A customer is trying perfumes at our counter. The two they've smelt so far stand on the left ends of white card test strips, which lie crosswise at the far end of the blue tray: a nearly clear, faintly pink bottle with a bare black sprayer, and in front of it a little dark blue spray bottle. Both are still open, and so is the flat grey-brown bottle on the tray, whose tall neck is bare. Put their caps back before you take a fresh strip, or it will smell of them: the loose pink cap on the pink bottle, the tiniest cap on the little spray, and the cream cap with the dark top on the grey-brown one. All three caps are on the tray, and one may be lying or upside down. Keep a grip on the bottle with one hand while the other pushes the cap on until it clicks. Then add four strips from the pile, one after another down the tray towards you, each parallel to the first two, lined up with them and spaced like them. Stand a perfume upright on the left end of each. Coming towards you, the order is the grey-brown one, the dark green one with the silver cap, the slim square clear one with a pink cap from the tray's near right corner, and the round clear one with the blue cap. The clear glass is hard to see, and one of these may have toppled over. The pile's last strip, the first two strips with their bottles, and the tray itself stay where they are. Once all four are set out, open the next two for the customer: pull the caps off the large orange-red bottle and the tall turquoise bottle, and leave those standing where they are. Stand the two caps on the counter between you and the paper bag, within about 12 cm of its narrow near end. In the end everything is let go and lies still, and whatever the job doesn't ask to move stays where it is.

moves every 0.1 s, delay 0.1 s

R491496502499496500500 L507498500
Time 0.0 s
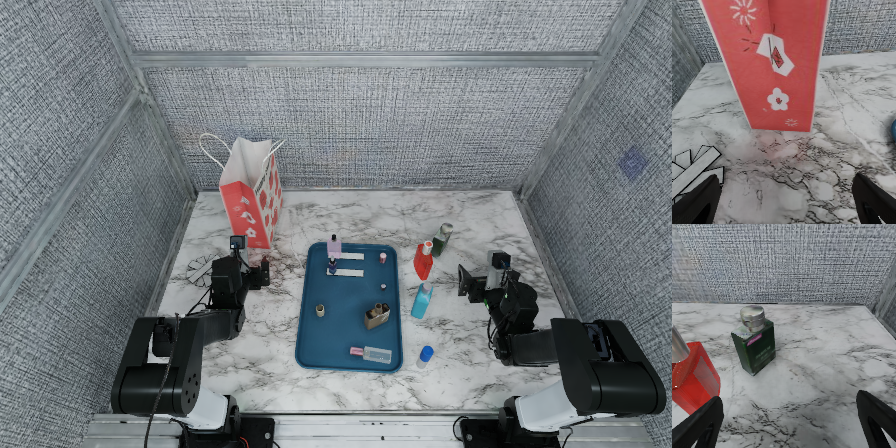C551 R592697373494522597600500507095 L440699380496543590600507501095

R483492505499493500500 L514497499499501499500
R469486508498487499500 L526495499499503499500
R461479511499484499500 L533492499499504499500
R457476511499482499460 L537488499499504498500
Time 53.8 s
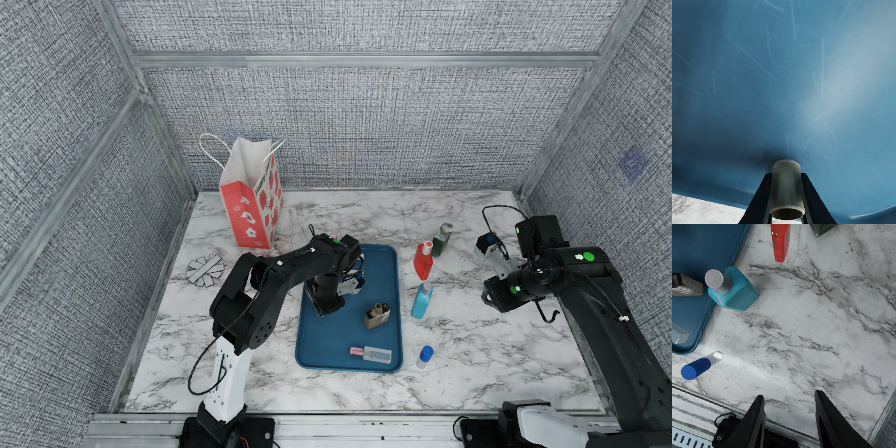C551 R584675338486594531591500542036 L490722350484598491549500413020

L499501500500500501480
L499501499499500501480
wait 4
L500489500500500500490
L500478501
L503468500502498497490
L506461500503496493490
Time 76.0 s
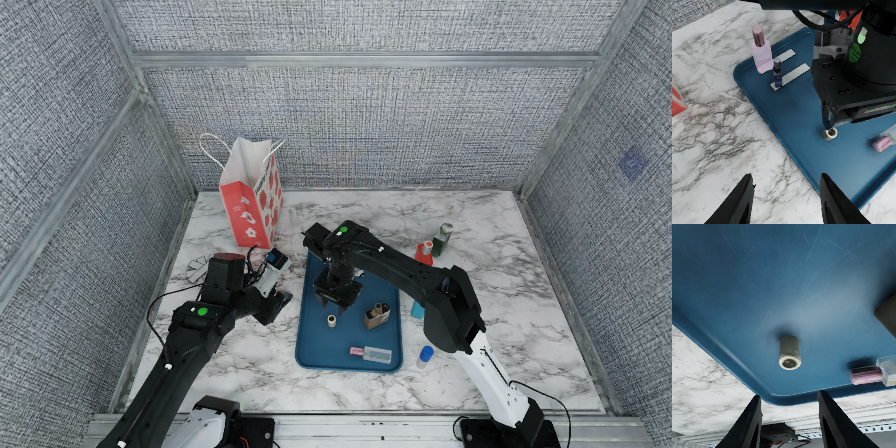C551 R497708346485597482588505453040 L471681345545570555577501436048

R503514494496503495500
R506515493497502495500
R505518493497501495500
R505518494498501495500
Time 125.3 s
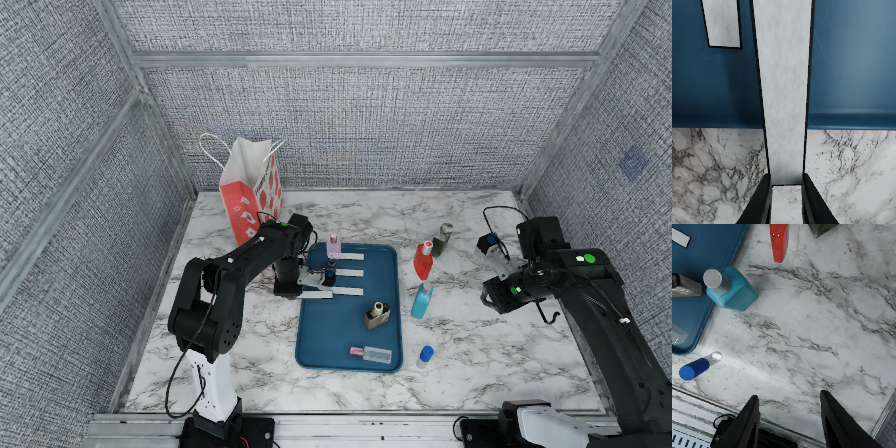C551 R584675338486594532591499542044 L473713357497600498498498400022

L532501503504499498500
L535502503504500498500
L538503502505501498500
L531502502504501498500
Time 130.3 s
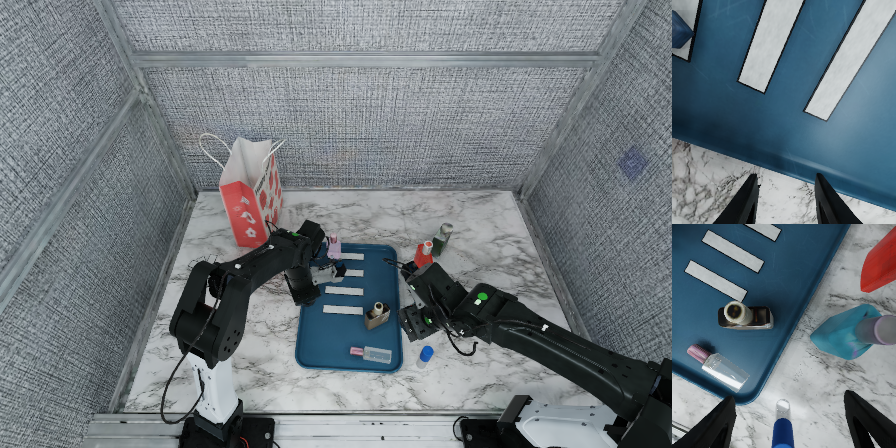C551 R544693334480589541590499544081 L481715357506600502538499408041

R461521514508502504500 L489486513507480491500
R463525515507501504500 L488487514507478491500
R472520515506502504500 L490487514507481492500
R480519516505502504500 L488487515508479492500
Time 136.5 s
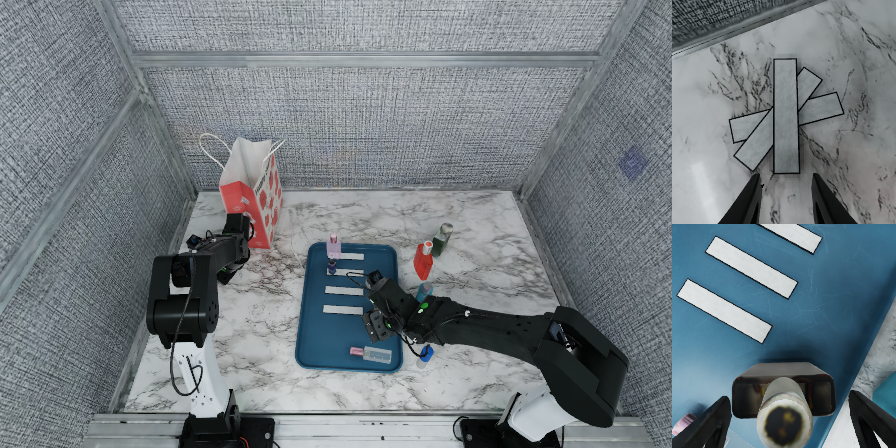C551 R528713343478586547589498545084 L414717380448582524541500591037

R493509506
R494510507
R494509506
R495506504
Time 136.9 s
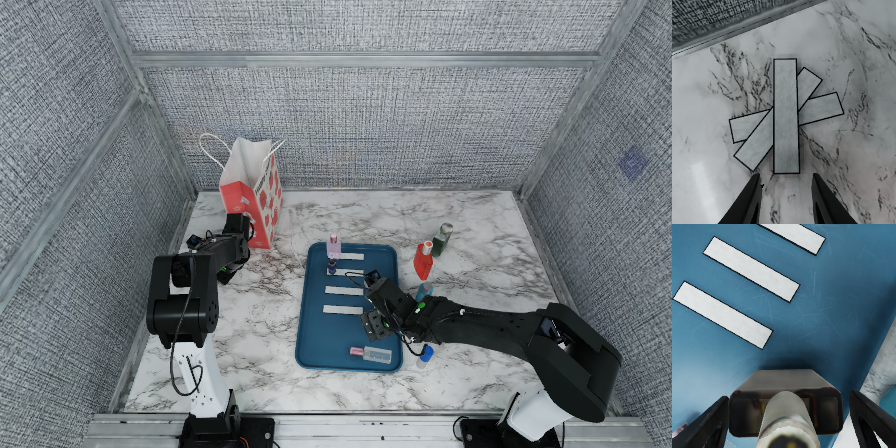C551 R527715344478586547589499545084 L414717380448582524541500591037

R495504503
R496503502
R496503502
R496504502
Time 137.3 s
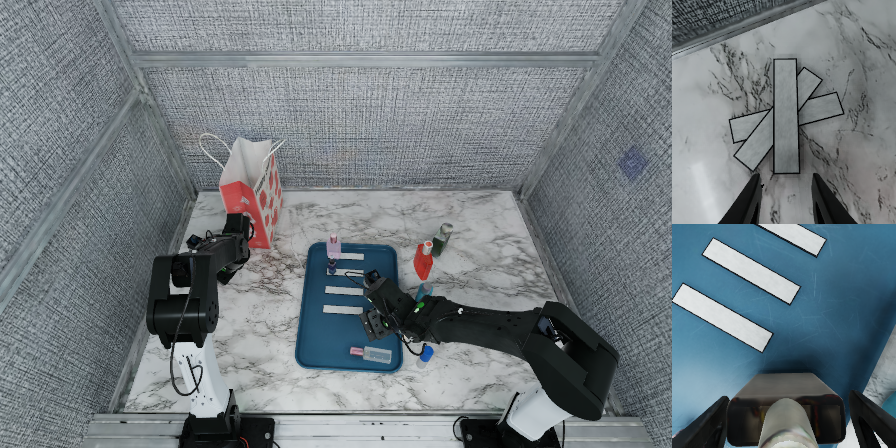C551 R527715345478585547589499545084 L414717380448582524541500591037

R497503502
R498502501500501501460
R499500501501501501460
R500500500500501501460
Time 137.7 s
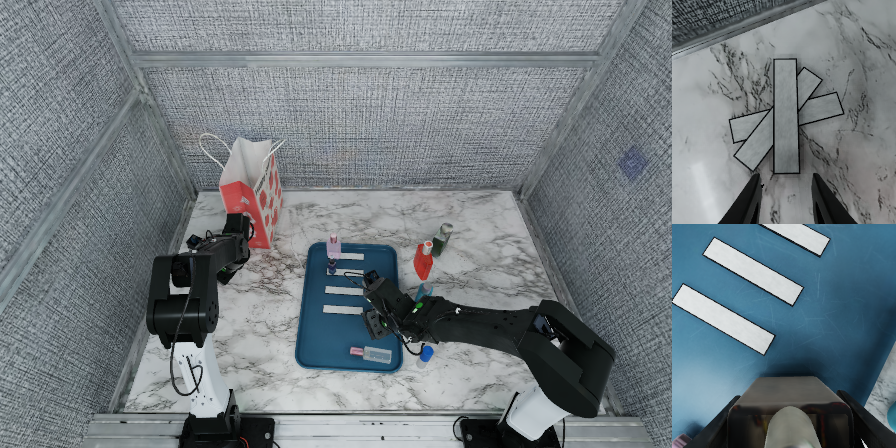C551 R526716345477585547589499545064 L414717380448582524541500591037

R500500500500501500460
R500500500500501500460
R500500500500501500460
hold
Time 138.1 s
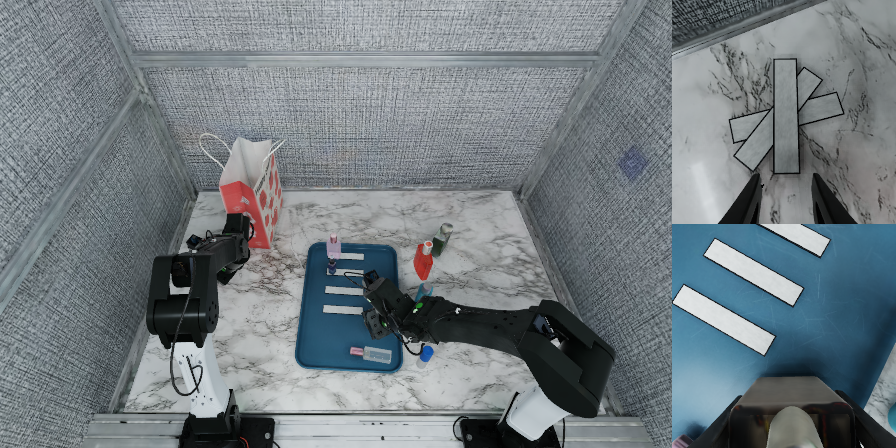C551 R526716345477585547589499545063 L414717380448582524541500591037

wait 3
R498488502502500501490
R496475505503500502490
R494462508504503503490
R491449511505506504490
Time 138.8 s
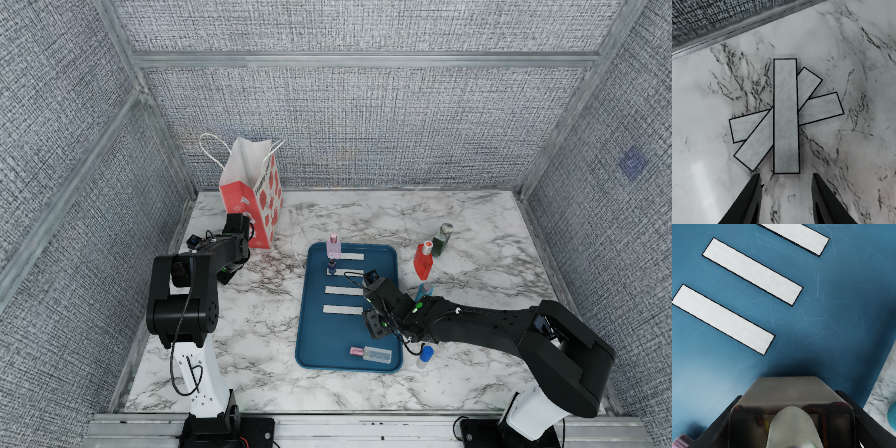C551 R526716345478586546590499544063 L414717380448582524541500591037

R479450521507513505490
R471456528507519505490
R465470531505522503490
R467486531502524501490
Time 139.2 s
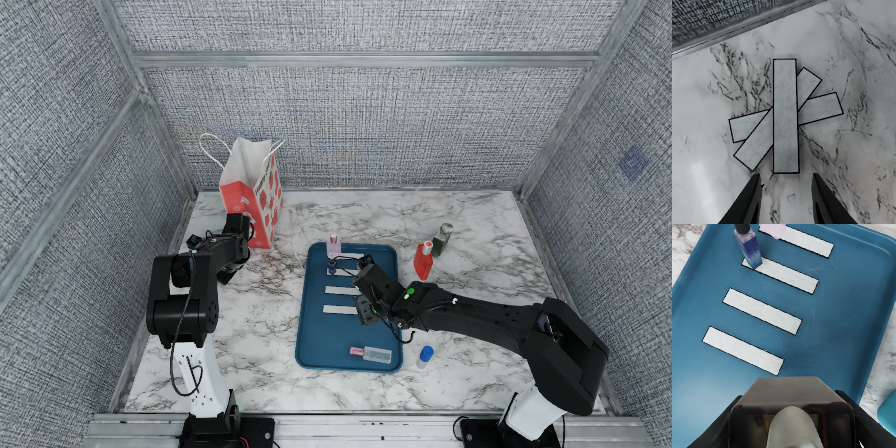C551 R519705351480583552594501534063 L414717380448582524541499591037

R481491522501519499490
R482489522502520499490
R480486524502521499490
R481484521503517500490
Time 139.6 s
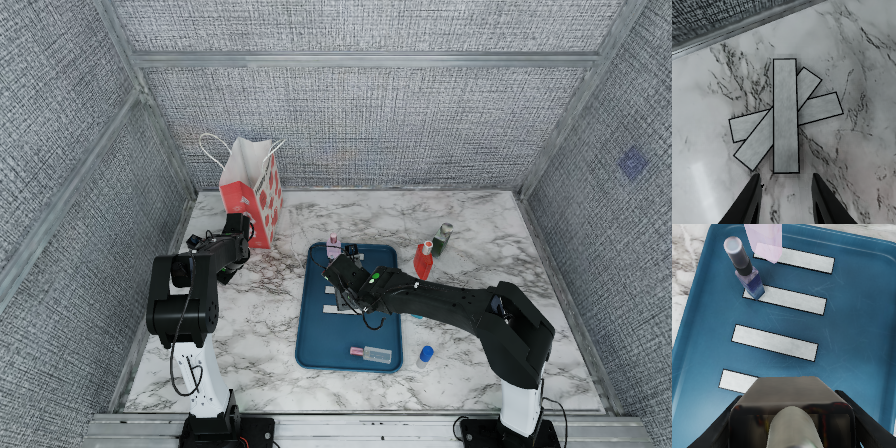C551 R509706359492585553599500515063 L414717380448582524541499591037

R480486520503517500490
R483487519502519498490
R475490524504516501490
R476494522506511503490
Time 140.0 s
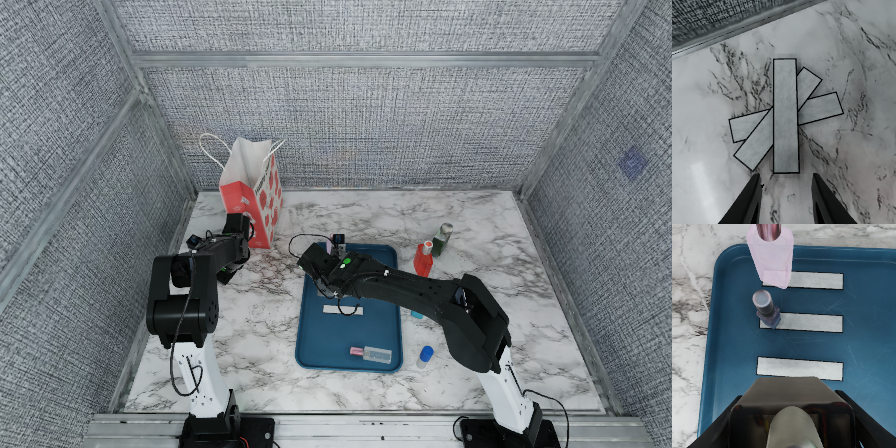C551 R499706367499584554600502499063 L414717380448582524541499591037

R490495512505506501490
R499499506504504499490
R502500503504502498490
R502499503504502498490
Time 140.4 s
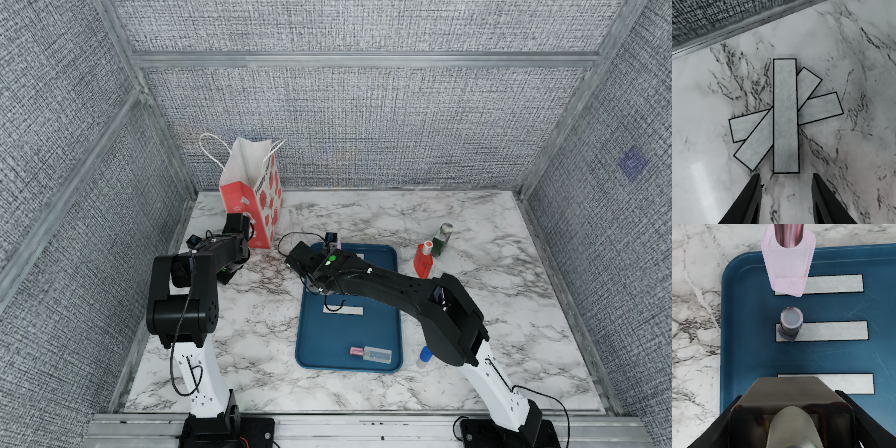C551 R495710370501584554600503493063 L414717380448582524541499591037

R502501503503501498490
R502502503503501498490
R502503503502500498490
R503503502
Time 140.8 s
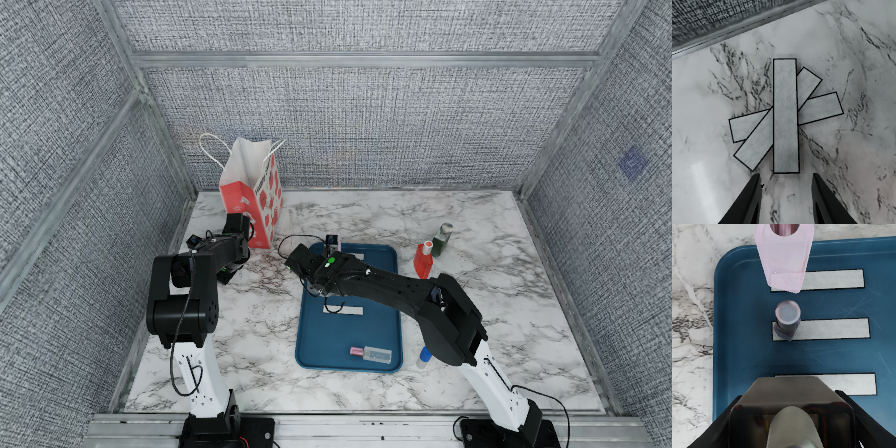C551 R496712369503584554600502492063 L414717380448582524541499591037

R502502502502500498490
R503501502501500498490
R502499502500499498490
R503500501
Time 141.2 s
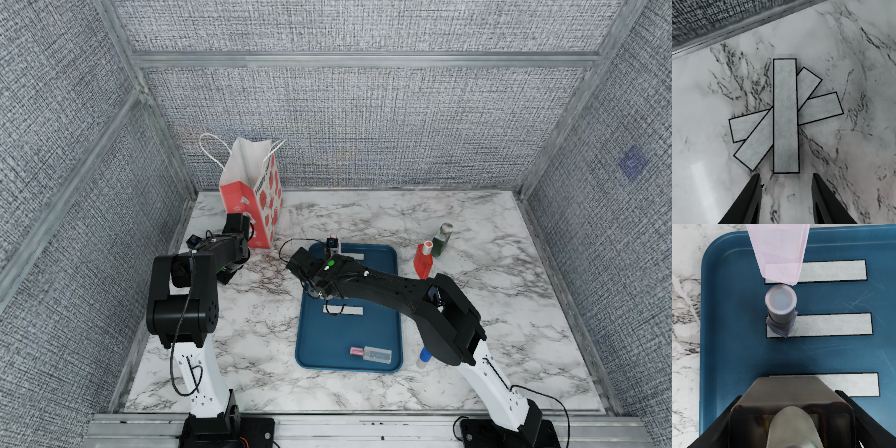C551 R496715369504585553600500492063 L414717380448582524541499591037

R502499500
hold
hold
hold
hold
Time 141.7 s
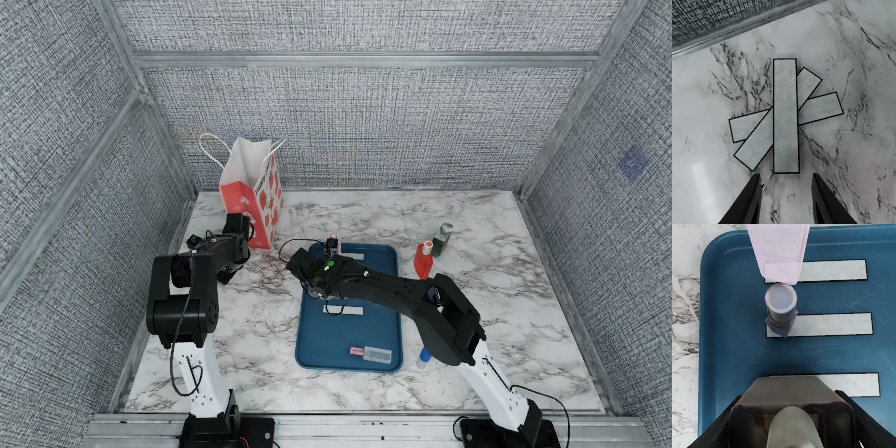C551 R496715369504585553600500492063 L414717380448582524541499591037

hold
hold
hold
hold
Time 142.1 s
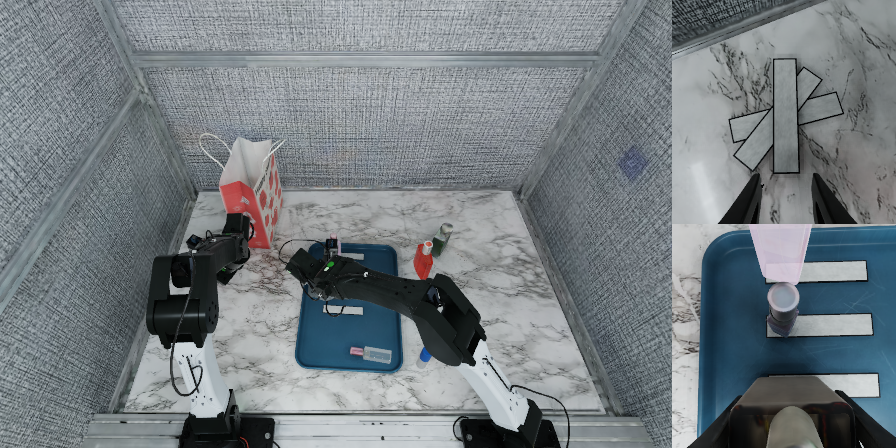C551 R496715369504584554600500493063 L414717380448582524541499591037

hold
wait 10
R501499499499500499523
R501499499499500499523
R501499500499500500521
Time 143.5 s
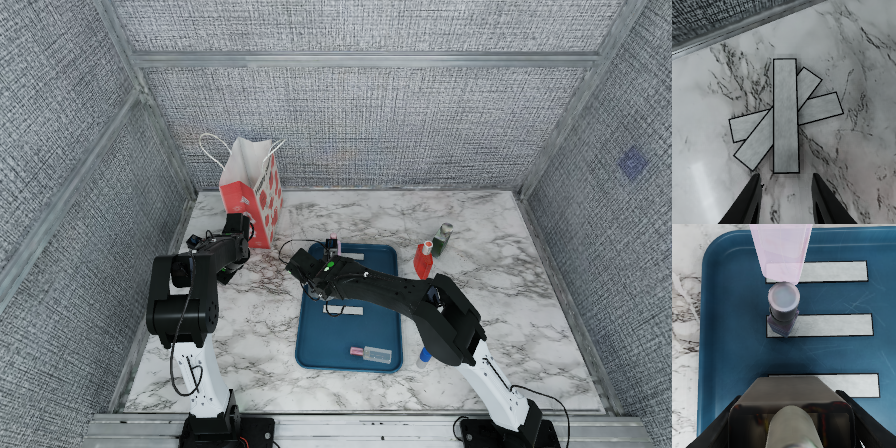C551 R497716368505585553600499493074 L414717380448582524541499591037

R497498501
R495497501
R495497501
R495497501
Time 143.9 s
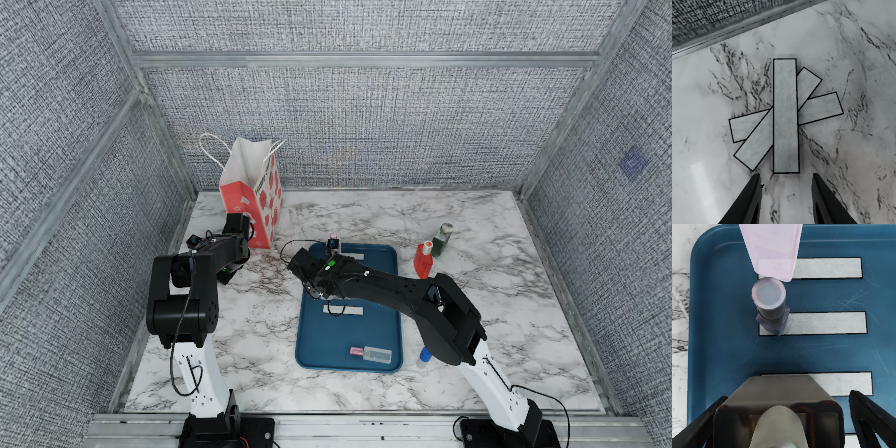C551 R498716368506585552600498493085 L414717380448582524541499591037

R494488498502500502500
R493478494502500503500
R494466488503501503500
R495455483503502503500
R500450481504496503500
R508451482505491503500
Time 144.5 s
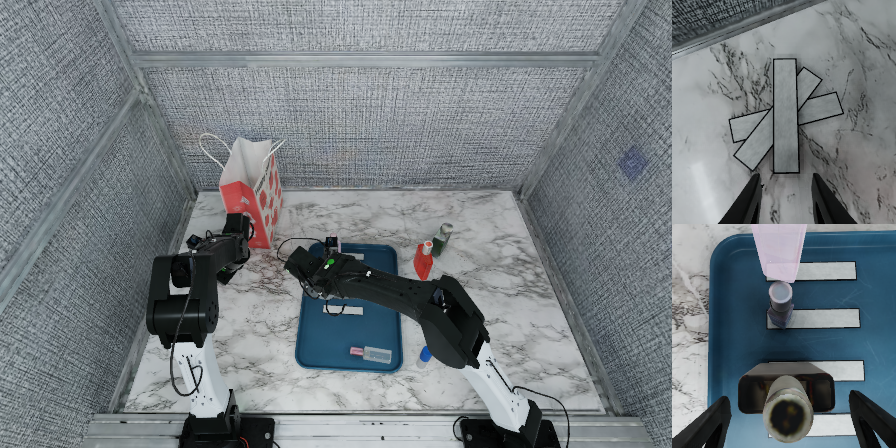C551 R496709365503585553600500494085 L414717380448582524541499591037

R529457486506485500500
R542464490506480499500
R543471499506479499500
R538475507507480501500
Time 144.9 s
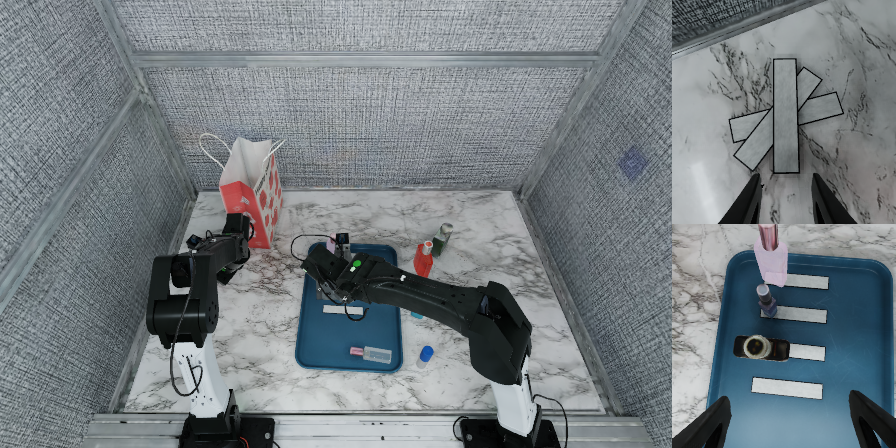C551 R506695359496583555600500507085 L414717380448582524541499591037

R530478510507480502500
R529486509506480501500
R530490510506480501500
R532492511506481501500
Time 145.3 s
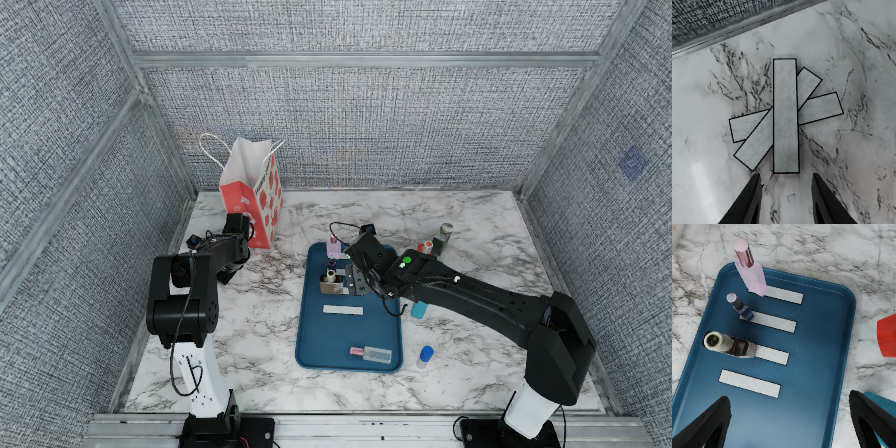C551 R519688360487581557598500521085 L414717380448582524541499591037

R518494508505485501500
R517494509505485502500
R520495511505484502500
R531498511504483502500
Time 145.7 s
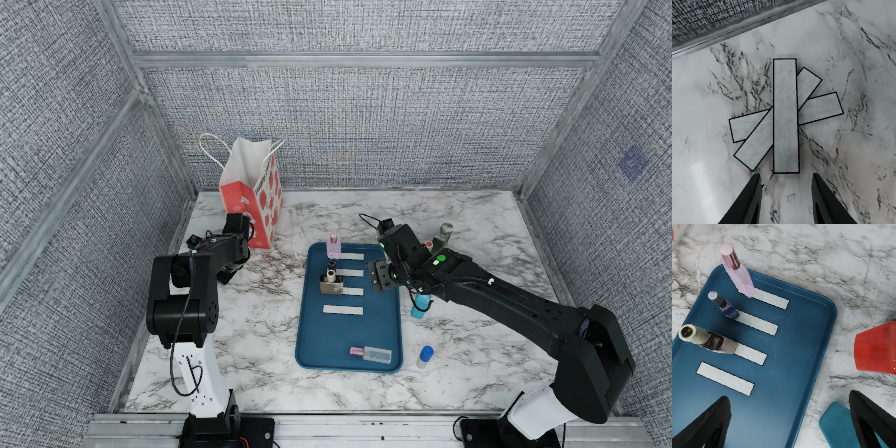C551 R532686363479579557594500535085 L414717380448582524541499591037

R521496510505487502500
R517495510505485502500
R518497511505483502500
R529499514505482502500
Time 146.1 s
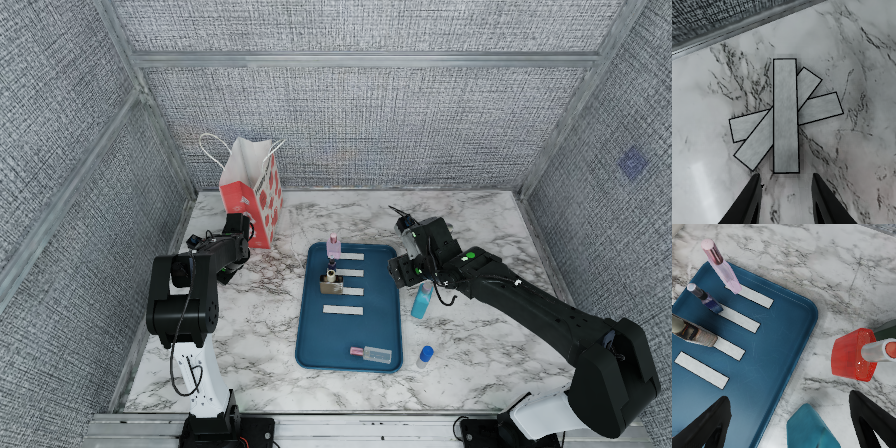C551 R543686366473578557590499543085 L414717380448582524541499591037

R521499510505486502500
R515499511506484502500
R514500514506482502500
R524501521506482502500
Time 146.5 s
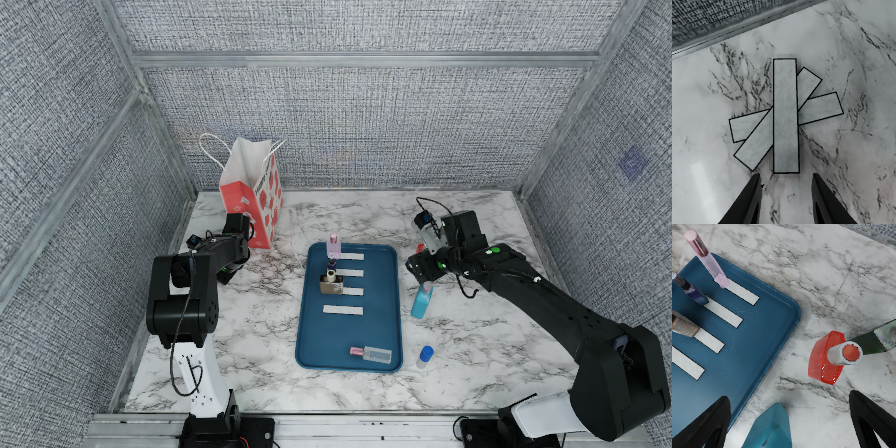C551 R553686370467577555585499552085 L414717380448582524541499591037

R519502518505485502500
R515506517504484502500
R516506519504482503500
R523506523504482503500
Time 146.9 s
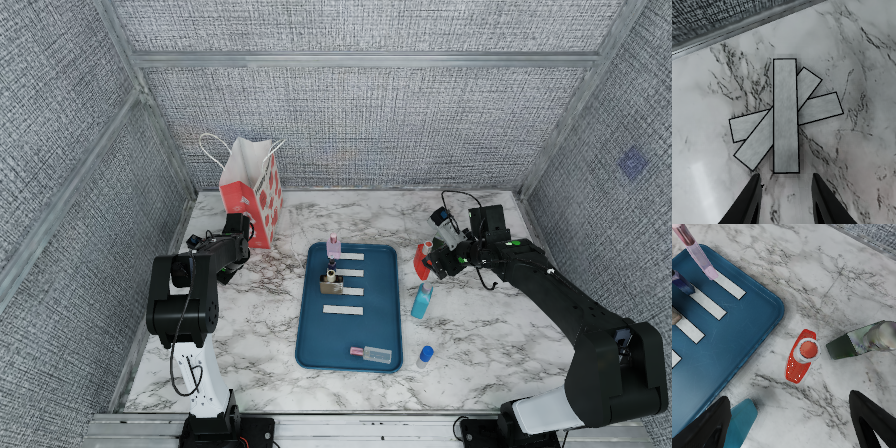C551 R564687375462575553580498560085 L414717380448582524541499591037

R517505518503485503500
R513509516502485503500
R513511517502484504500
R519514523502484504500
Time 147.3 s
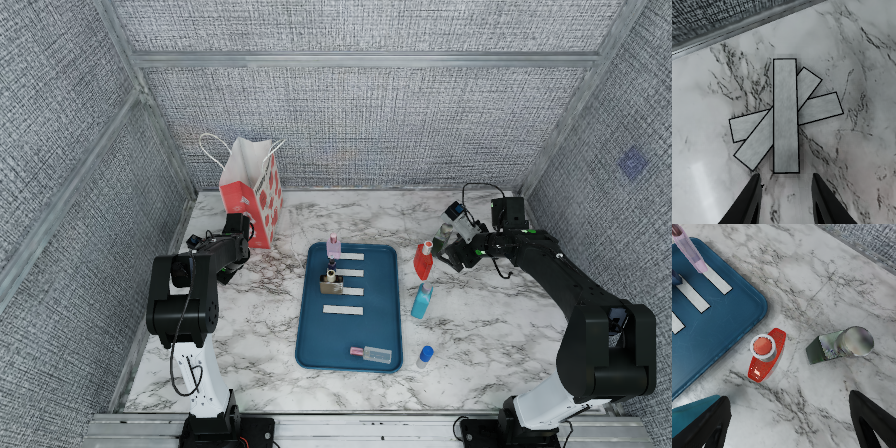C551 R573689381456574551574497568085 L414717380448582524541499591037

R518514519501487504500
R514515518501487504500
R509514517500487504500
R509515519500488504500
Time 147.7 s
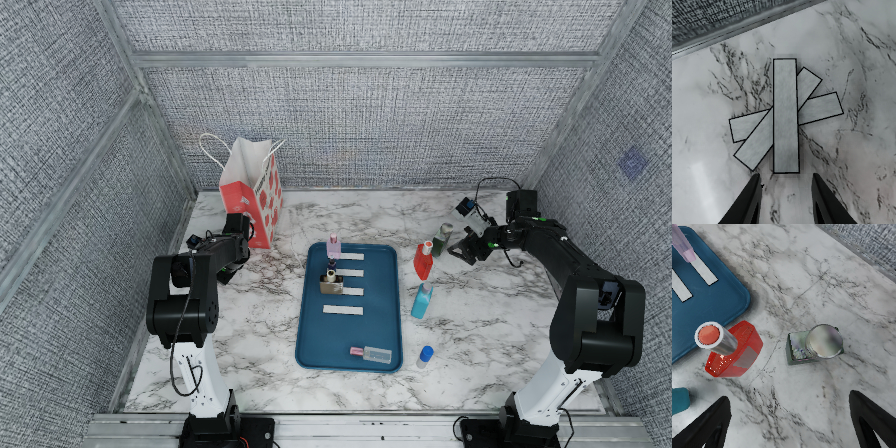C551 R581693389451573548567497574085 L414717380448582524541499591037

R509516516500490504500
R506515510499491504500
R500510505499493505500
R495510504499495505500
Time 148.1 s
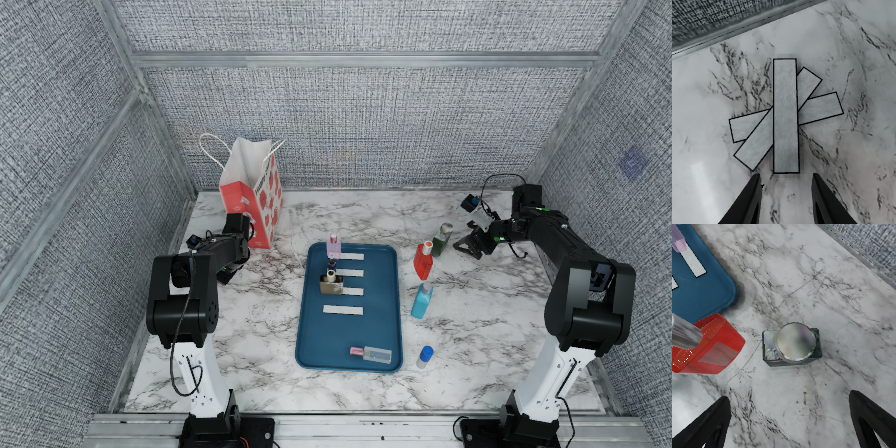C551 R586696394447572545562497578085 L414717380448582524541499591037

R492512503499496504500
R491514504498497504500
R491514506499498504500
R491513508499498504500
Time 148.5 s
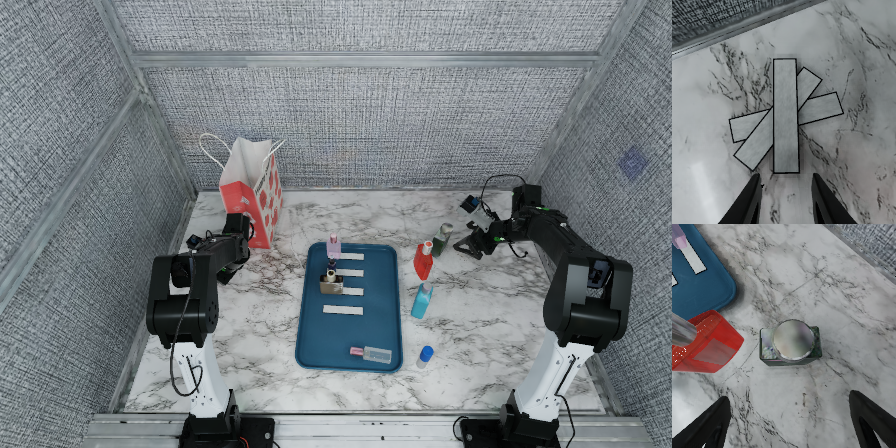C551 R586698395446572544561498579085 L414717380448582524541499591037

R491512509500498504500
R490513509500498504500
R490510507500498504500
R491507506500499504500
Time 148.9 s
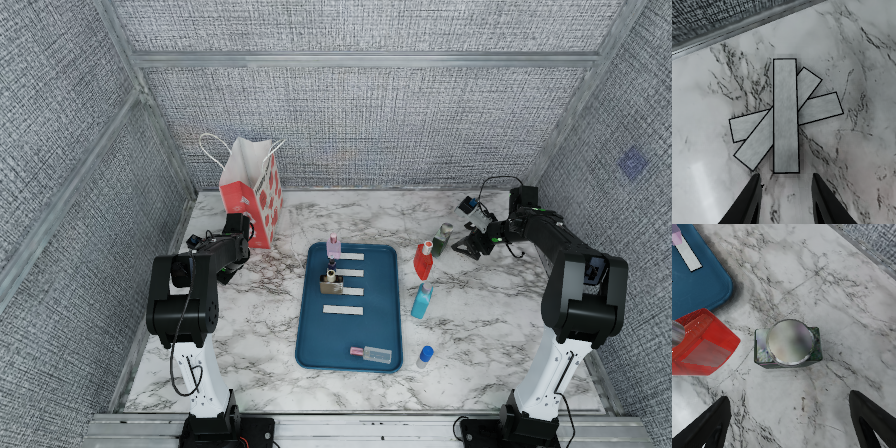C551 R586700396446572543561498579085 L414717380448582524541499591037

R492506504499499504500
R493506503499499504500
R493506503499499504500
R493507503499499504500
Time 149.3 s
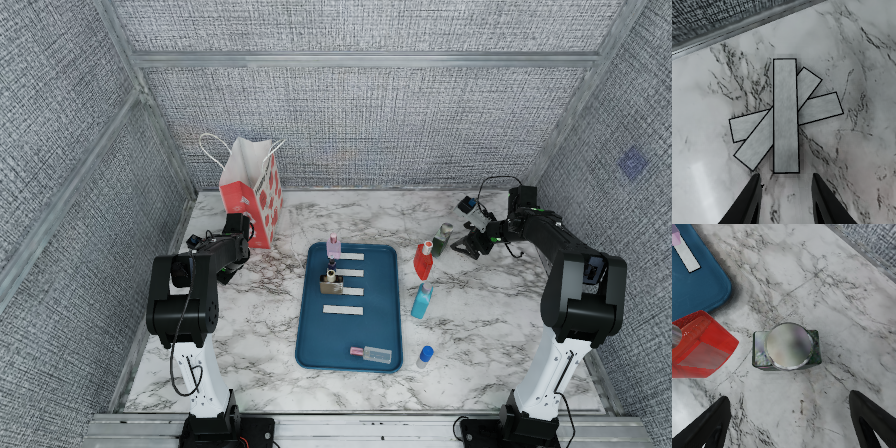C551 R585701397446572544561497580085 L414717380448582524541499591037

R493506502499499503500
R495503501
R497499501
hold
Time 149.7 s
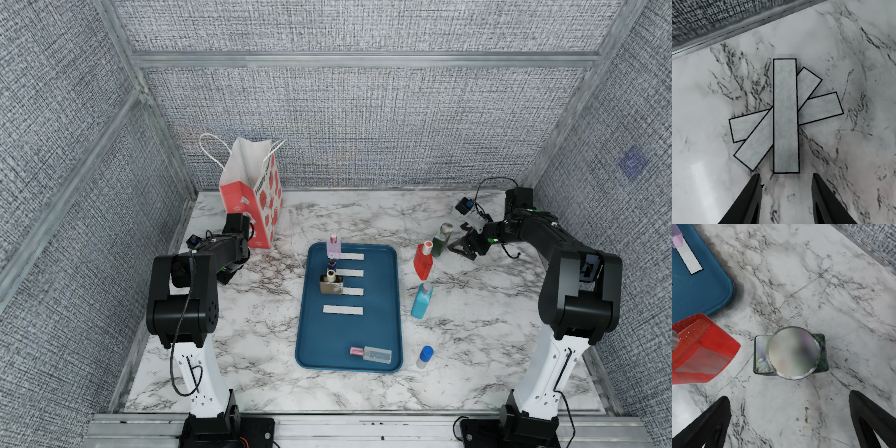C551 R584702397444571543560500580085 L414717380448582524541499591037

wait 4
L499504501
L498508502
L498509502
L498511503
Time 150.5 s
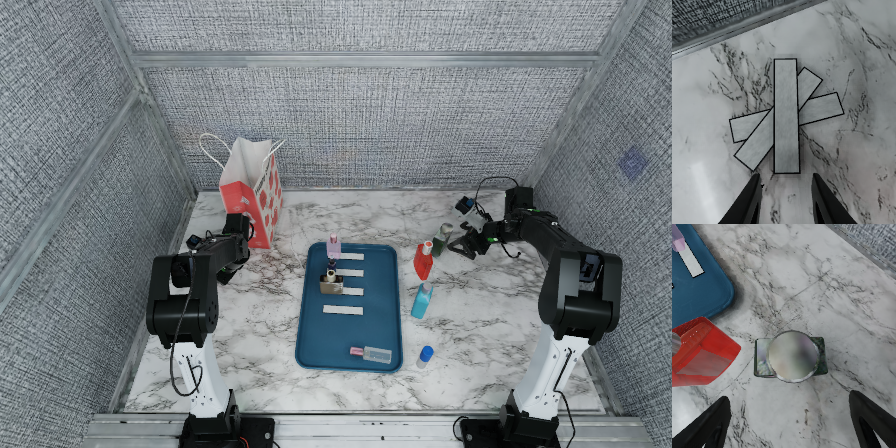C551 R583702397443570543560500580085 L414717380448582524541499591037

L498514503
L499514503
L499516502
L499517502
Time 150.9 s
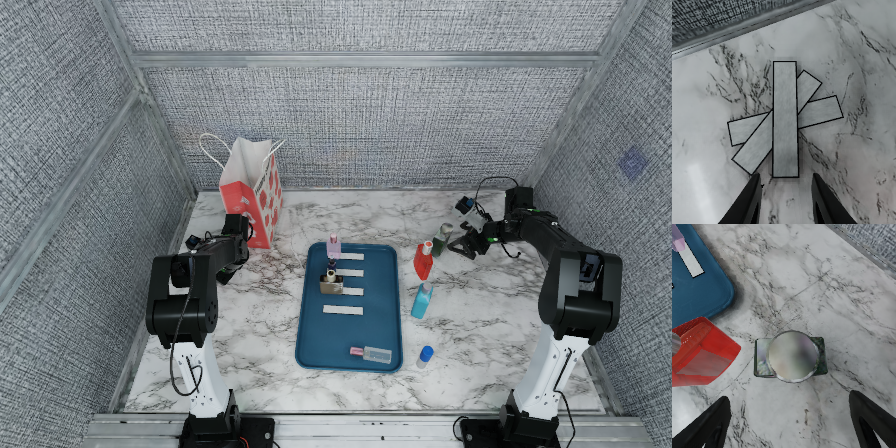C551 R583702397443570543560500580085 L413717381448582525541498591037

L499518501
L499517501
L499516501
L499515501
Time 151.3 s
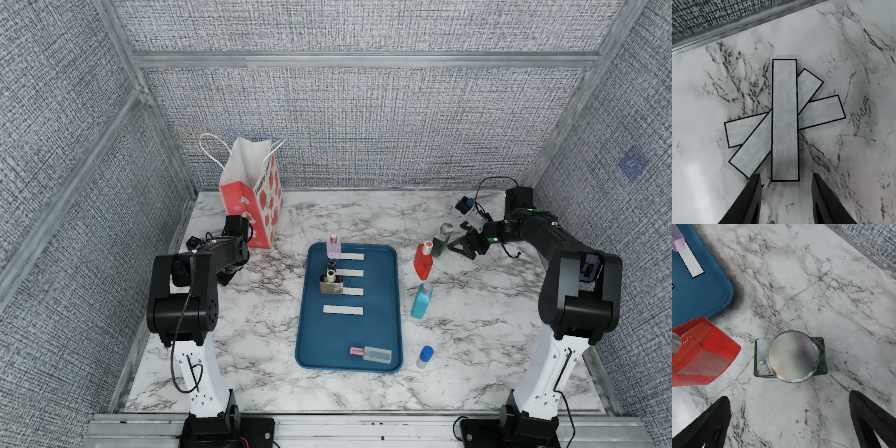C551 R583702397443570543560500580085 L413719381448582525540498591037

L499514501
L500514500
L500513500
L500514500
